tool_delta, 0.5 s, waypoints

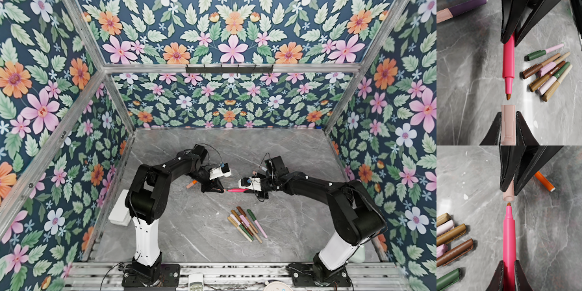R 117 828 427, -71 69 15, -1 -23 97, 14. L 6 826 429, 71 68 -19, 2 -29 -96, 14. Camera 903, -1 77 64, 100 1 0

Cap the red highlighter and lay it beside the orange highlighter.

R510503508499500500486 L512498508501500501486
